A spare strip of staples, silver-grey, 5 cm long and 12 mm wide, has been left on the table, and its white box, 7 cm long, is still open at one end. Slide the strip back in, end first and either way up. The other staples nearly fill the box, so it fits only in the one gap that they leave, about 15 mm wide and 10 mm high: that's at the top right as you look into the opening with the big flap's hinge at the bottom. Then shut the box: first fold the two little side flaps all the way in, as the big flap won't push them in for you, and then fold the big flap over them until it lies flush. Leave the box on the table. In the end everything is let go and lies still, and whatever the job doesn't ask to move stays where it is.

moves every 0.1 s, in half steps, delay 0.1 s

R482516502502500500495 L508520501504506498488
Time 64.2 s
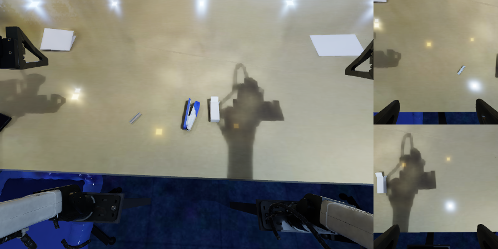C566 R589563305503589545600500493094 L414562316504588548600498496094

R463530505506500501495 L518538500506512497488
R445544507510500499491 L530558499513520495480
R441536512520502498494 L540554506523526494487
R446530517524506496500 L543550512531530495493
R450528523526510496494 L548548519535534495487
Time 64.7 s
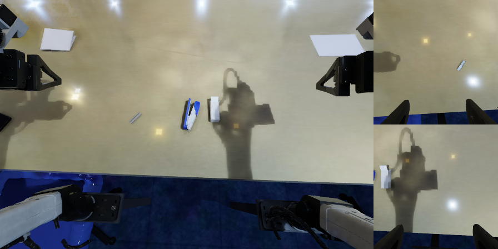C566 R579574304499590544600502498084 L417576313509589545599495491070

R451530528526512496494 L550548523535536493487
R451530529526512496500 L552548525535536493493
R471512525522512498500 L540522526531528495500
R473510528524512498493 L542522526533528495487
R467514527526512498494 L542526524533530493487
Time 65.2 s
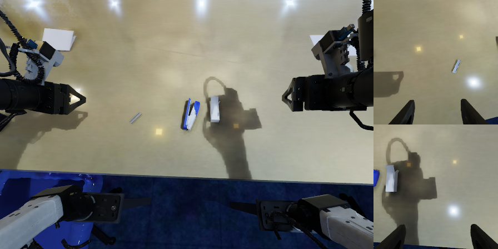C566 R567585305499587550600501499077 L423591313519584551597493475054

R452528522524510498500 L549548517533534493493
R466512521522510500500 L540526518527528494500
R469510527524512500494 L542522522531528495487
R465514529526512500494 L544524524533530493487
R451530526524510500500 L549548517533534493493
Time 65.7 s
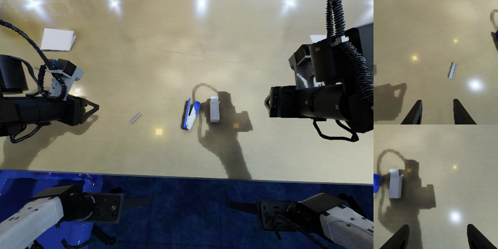C566 R558593306501583555600500499069 L429604313529578555592492463035

R464516523520510500500 L541526516527528494500
R465516527522512500494 L540520520531528495500
R459524530522512500494 L544524524533530493500
R447540525522508500500 L547550516529532493500
R443544527522510500494 L547556514527530493500
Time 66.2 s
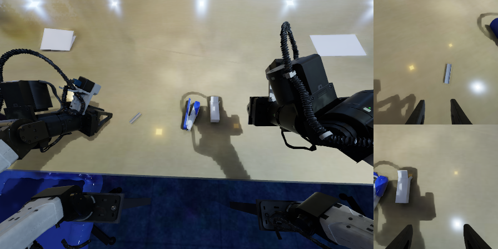C566 R547602307501579561600499500062 L435617313538573557587493450032

R443540531524510502494 L544546520531528493500
R443536533526510502500 L540534524533528493500
R443536533526512504500 L532508525531522495500
R443536533528512505500 L524484526527516494500
R447534531526510504500 L520470524524514496500
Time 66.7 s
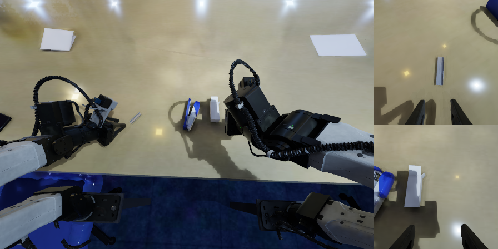C566 R535615308502575566600498500056 L439631312546569556581494441032

R463518527524510504500 L517476516516512496500
R471510525522510504500 L515484507512510497500
R476508524520510504500 L514486505508510497500
R476514518516508502500 L512490503506508499500
R483516514514508501500 L508494501504506498500
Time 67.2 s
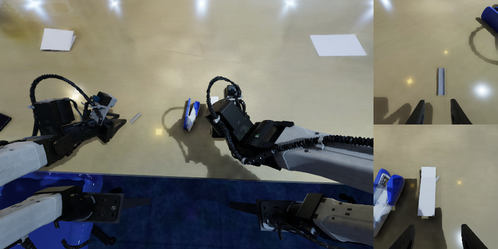C566 R527622311501570571600499499056 L441628315549564560578498438032

R487510513514506501500 L506496501
R491508513512506501500
R491506511512506499500
R491508509510506499500
R491508509510506499500
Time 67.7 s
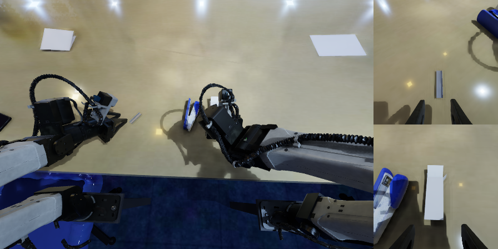C566 R524626312501568573600500499056 L442627315551562560577498436032

R493506509510506499500
R497502508508506499500
R501498506508506499500
R503494506506506497500
R505496507506506497500
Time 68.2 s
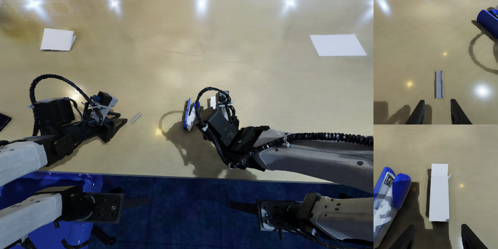C566 R522627312501567574600501498056 L442627315551562560577498436032

R506496505506504497500
R504496504506504497500
R504498504504504496500
R504498502
R502498502
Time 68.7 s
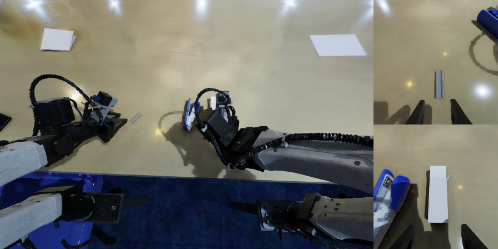C566 R523627313503566575600500497056 L442627315551562560577498436032

R500496502
hold
hold
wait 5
R498510518 L507518507
R497522534 L515530511500502500500
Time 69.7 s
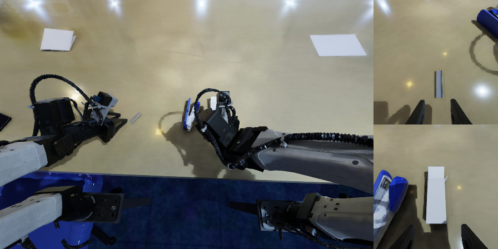C566 R523627313504565576600499496056 L442627315551562559577498436032

R497524536 L515530513
R497524532 L506520521
R492520525501496506500 L502510526510496501500
R488520523501496506500 L500512524508496501500
R490520519501496506500 L498510520506496501500
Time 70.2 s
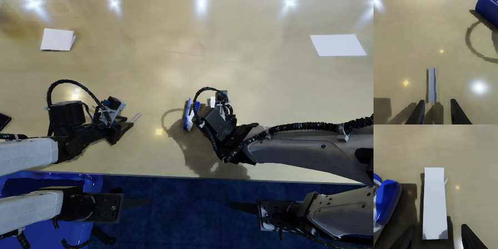C566 R523632317507565576600497494056 L445635314553564555574496433032

R490518517500496504500 L498506520508494501500
R491510515499494506500 L496502518508494501500
R493510511500494504500 L496504516506494501500
R493510509500494504500 L495506516506494501500
R493516505500494504500 L495510514504496500500
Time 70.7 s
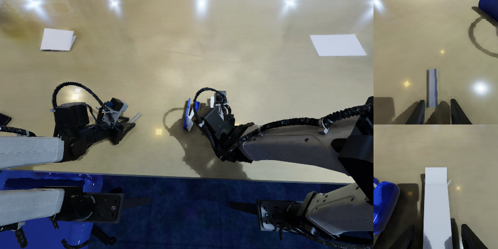C566 R523635319506564576600498493056 L446637316553563556574497433032

R498518504 L495508510
R498514502 L495502512504496500500
R500512500 L495502508
R502512498496496502500 L495502506
R504514498494496499500 L493502505
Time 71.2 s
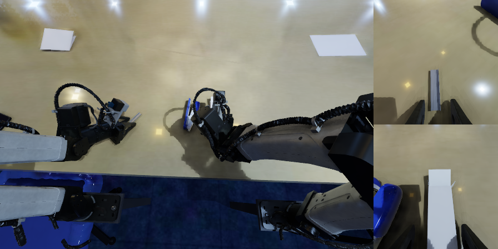C566 R522635320505563577600500494056 L446638316553563557574498433032

R504514498494496499500 L493502505
R504512496496496500500 L496502504
R502508496 L496502504
R500506496 L496502502
hold
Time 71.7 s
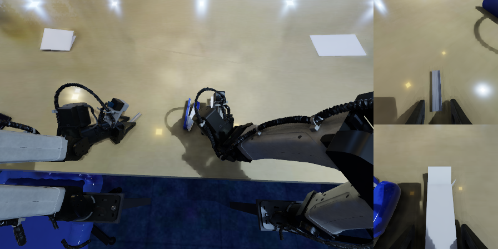C566 R522636320504565576600500495056 L446638317553562558575498434032

hold
hold
hold
R502502498500500500494 L498502498500500500494
R502502500500500500494 L498502498500500500494
R502500500500500500488 L500500498500500500488
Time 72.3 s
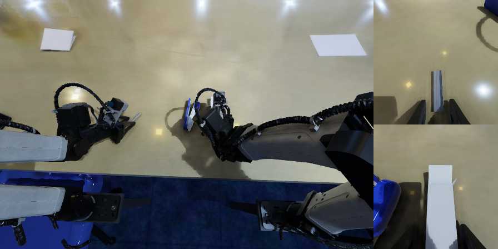C566 R522637320503565576600500496052 L445639317552562559576499434028

R500498502500500500488 L500500498498500500488
R500498500500500500488 L500500498498500500488
R500498500500500500488 L500502498498500500491
R500498500500500500488 L502500498498500500493
R498498500500500500488 L502500498498500500494
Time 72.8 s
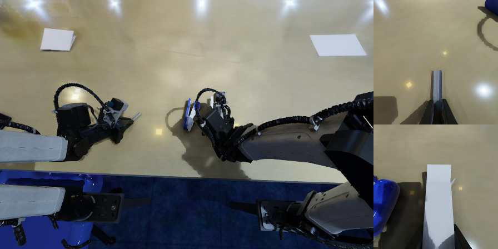C566 R522637320503565576600500496032 L445639317552562559576499435010

R498498500500500500488 L500500498498500500495
R500498500500500500494 L500500498498500500495
R500498500500500500494 L500500498498500500504
R502474502498496502494 L502482498496500498500
R503448506498490502504 L504466498
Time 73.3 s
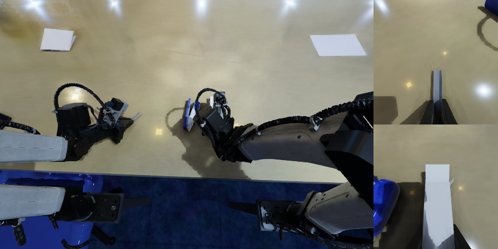C566 R522637320503565576600500496031 L445638317552562559576499435010

R507430513495474506500 L516438504485500489500
R508416521497462510500 L529414515480502482500
R508428521501450510500 L542410518470502473500
R505450513501442506500 L552426505461504466500
R497468508508438505500 L557450491451506461500
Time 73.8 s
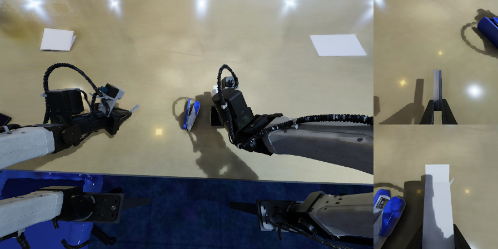C566 R527626324490566575599505510031 L447626320554564554577488437010

R485462513517436510500 L559456490450506459500
R478452518529436511500 L563458494450506459500
R476440524537436514500 L563460496450506459500
R473434528545436512500 L564460498452504457500
R475432528549438513500 L562460500454504457500
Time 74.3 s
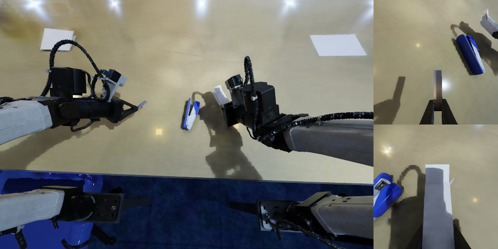C566 R532626326467564569592505539031 L456620320567565535572455447010

R473436526553440509500 L562460500456504456500
R476446522554442507500 L562456504456504456500
R478454518554444503500 L564456506456506456500
R480454516554446503500 L564454508456506456500
R480450516558448502500 L566454506456506454500
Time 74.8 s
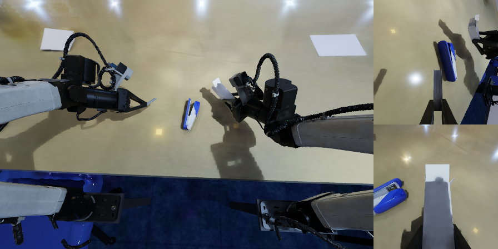C566 R533623330445547569577496564031 L465616322580557519560428465010

R481450514560450500500 L564454506456504454500
R483450512562452498500 L566454506456504454500
R485448511565454496500 L565452514460504454500
R485444513565456496500 L568448523464504452500
R487442515567456494500 L568444527466504453500
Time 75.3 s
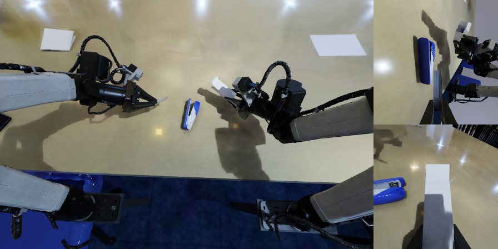C566 R534622333430532564560476576031 L475613321590543505543410493010

R486440517569458494500 L568442529468504453500
R489442515569460492500 L568442529472504455500
R489448511567460490500 L562446526476506458500
R489450509565462490500 L556452519480506462500
R489454507565462488500 L553460513479508464500
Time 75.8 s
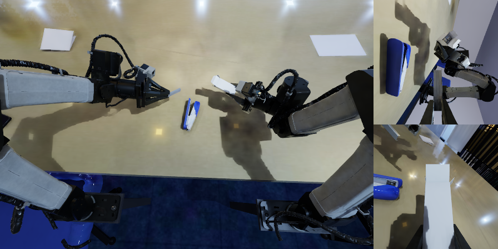C566 R535618337419516557543449575031 L486608326597523500523404518010

R492460503563464488500 L551462511483508468500
R490464501557466489500 L551462511487508471500
R492470499549472491500 L547462509493508473500
R492474497539476492500 L542464506498508478500
R492478495533480493500 L535466507502506480500
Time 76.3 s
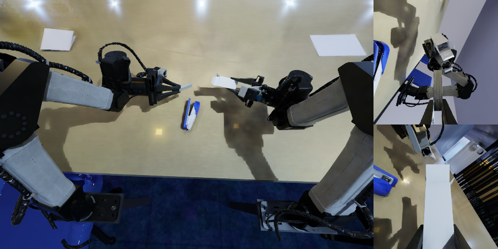C566 R535614339412505547528426561031 L495607329600509498509407536010

R494484495525484494500 L525466508507504485500
R494484499531480493500 L517468510513504487500
R494484501539476492500 L511472509515502489500
R490480503541474490500 L509478509517502492500
R486480497539472490500 L509484507517502494500
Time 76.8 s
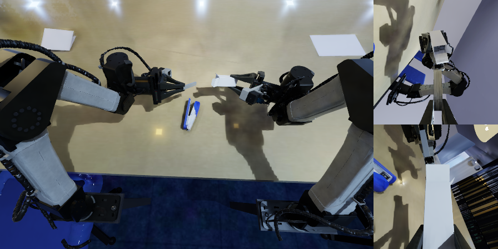C566 R534612340408502539519414548031 L498604329600504496505409541010

R485480493535472489500 L509486507517502494500
R487488493523478492500 L508488505515502495500
R491500493510484497500 L504490502510502497500
R493506491500490498500 L502492500508502499500
R494506495498492500500
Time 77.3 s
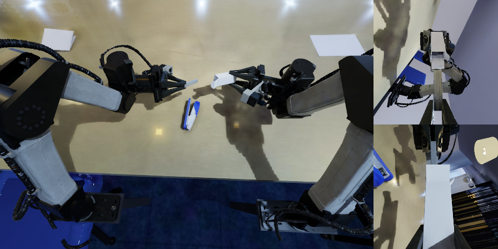C566 R533608340404500529510406532031 L499603330600502496503407536010

R494504495498494500500
R494504497496494500500
R496504498496494500500
R496504500
R498504500
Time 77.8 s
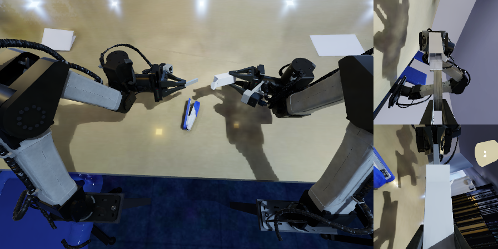C566 R533608340404500527509406532031 L499602330600501496503406534010

R498504500
hold
hold
hold
hold
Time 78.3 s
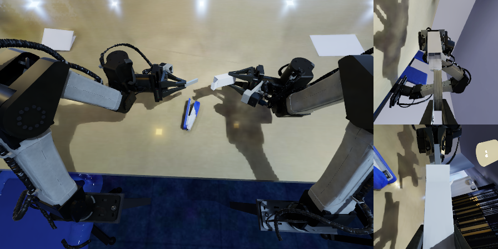C566 R532609340403500526509406534031 L499602330600501495503406533010

R494500497 L509502491496502500500
R488500495500498500500 L518504484496506500500
R483500492500496500500 L524506476496508500500
R479500490 L524506476496508500500
R479500490 L516506483496506500500
R483500492500496500500 L511504489
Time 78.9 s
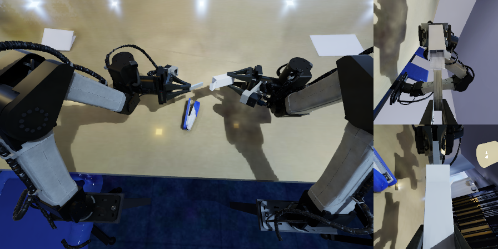C566 R531609339403500524508406534031 L503602326600501490505406533010

R485500493 L509504491496502500500
R487500493 L511502489498502500500
R488500495500498500500 L509502491
R488500495 L509502493498502500500
R490500495 L507500493
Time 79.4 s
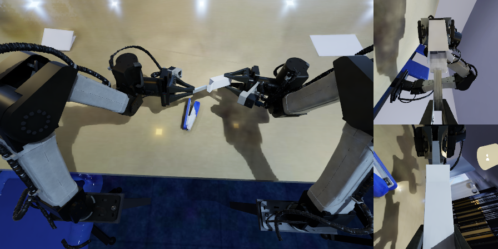C566 R529609338403500522507406534031 L505602324599501487506406533010

R490500495 L507500493498502500500
R492500495 L505500494
R494500497
R496500498
R496500498
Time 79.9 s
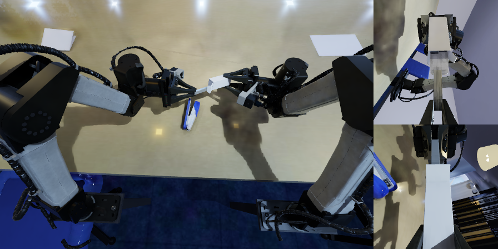C566 R528609338402500522507406534031 L506602323599501486506406533010

R496500498
hold
hold
R498500498500500500500 L495502506498498500500
R496498496 L491504509498496500500
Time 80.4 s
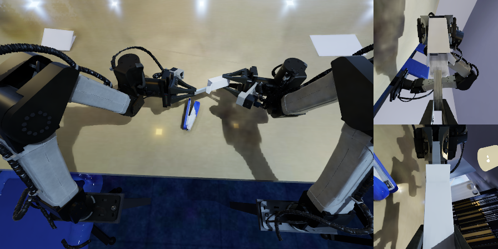C566 R527609338402501521507406534031 L506602323599501486506406534010

R492498497502498500500 L489504511
R492498495 L489504513
R492496497 L489504511
R492496497502498500500 L489504513500496500500
R494496499 L489504513
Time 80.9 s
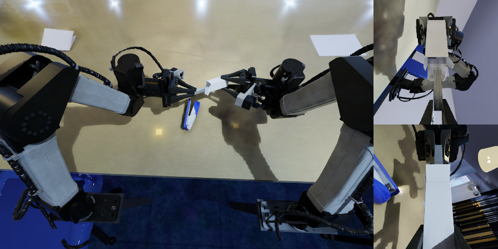C566 R526609337402501520506407535031 L506602323599501486506406535010

R498496500 L491504511
R500496502 L491504509
R502496502 L491504509
R502496502 L493504509
L495504506
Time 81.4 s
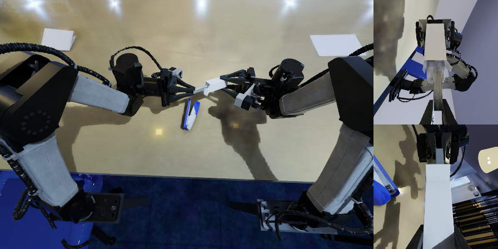C566 R525609336402501519506407535031 L505602324599501487506406535010

R500496502 L500504502
R502496502
R502496502
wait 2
R500496502
hold
R496496500 L498500502
R490496495502496500500 L498500502500498500500
R490496495
R486496495 L496500504
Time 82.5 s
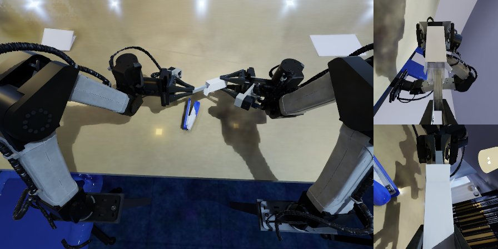C566 R525609336402501519506407535031 L505603324599501488505406535010

R483496492 L493498507500496500500
R481496492502494500500 L491498509
R483496492 L489496509
R488496495 L493496505
R492496497 L496496502
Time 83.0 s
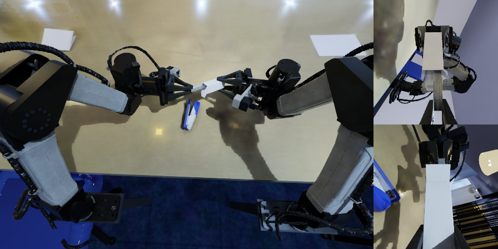C566 R523609335401501516505406535031 L504603326599501489505406535010

R494496497
R494496497
R494496497
R496496498
R496498500
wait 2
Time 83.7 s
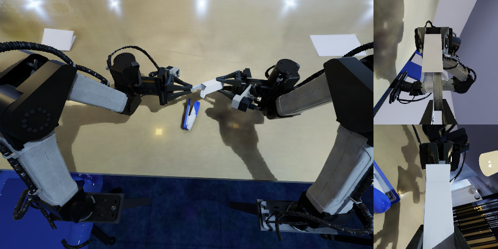C566 R522609335401501516505406535031 L503603326599501489505406535010

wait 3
R496498500 L500498500
R492498497500498500500
R488498495 L500500500
R487498493500496500500
R485500491 L500504500
R485500491498494500500 L502506500
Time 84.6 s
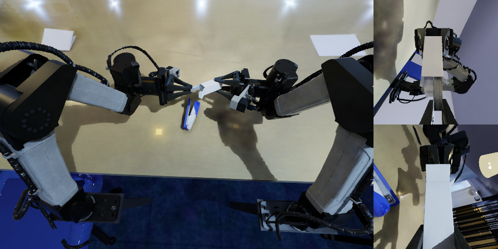C566 R520609334401500515505406534031 L503603326599501489505406535010

R485500491498494500500 L502508498
R485500491498494500500 L504510498498500502500
R487502491 L504510496
R487502491498494500500 L506512497
R491502491 L506510499
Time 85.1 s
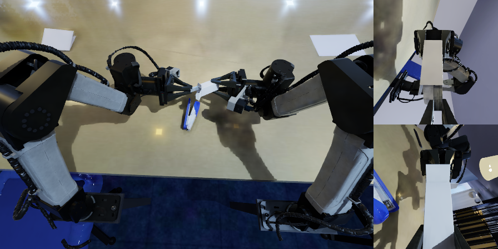C566 R518609333401500512504406533031 L503603325599501489505407535010

R495502493 L504510498
R496502496 L504510498
R496502496 L504510498
R496502496 L504510498
R498502496 L502510500
R498502496 L502508500
R498502498 L502508500
R498502498 L502508500
L502508500
L502508500
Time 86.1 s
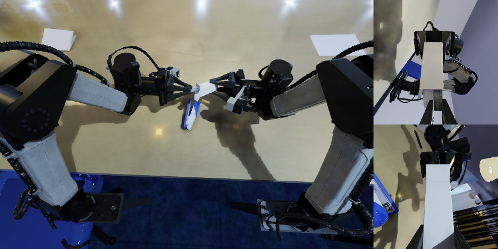C566 R517609332401500511504406533031 L503603325599502489505407535011

L502508500
L502506500
L500506498
hold
hold
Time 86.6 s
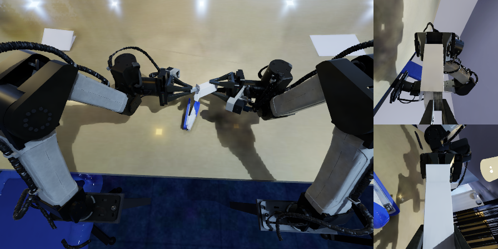C566 R516609332401500511503406534031 L503604326599502489506407535011

R502500500500500500490 L500502498500500500514
L500502498500500500506
hold
hold
hold
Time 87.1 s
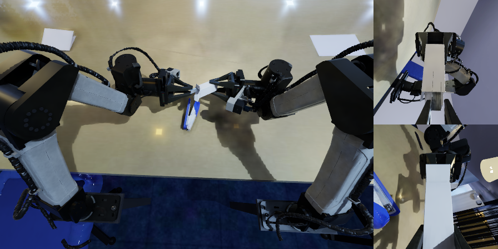C566 R516609332401500510503406534031 L503604325599502489506407536017

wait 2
R508500505500504500490 L500498502
R513500507 L498496502
R521500512500506500490 L498494502
R527500515500508500490 L496492504502498498500
R536500520500512500490 L495488506
R536500520500512500490 L493486505
R527500515500508500490 L493486507
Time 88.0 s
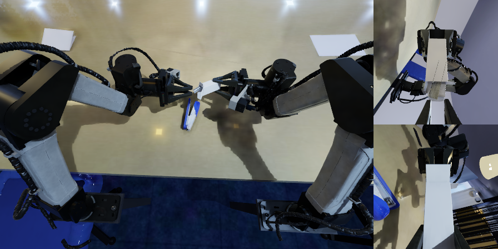C566 R519609333401500513504406534031 L503604325599502489506407536017

R515500507 L490484503506482503500
R506500503 L484484498506468505500
R504500502 L486478499508470505500
R504500502 L491462505512466505491
L497458510516460505491
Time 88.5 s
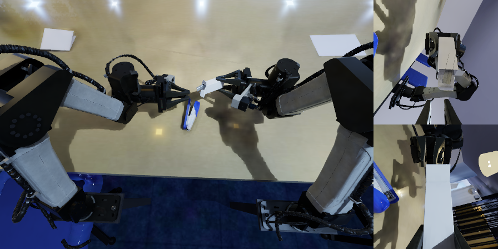C566 R522609335401500516505406534031 L501607324600506501505408538014

L497468506511452509500
R502500500 L503472510511448509500
L506474521511446511500
L506476527511442511500
L499474528509456507500
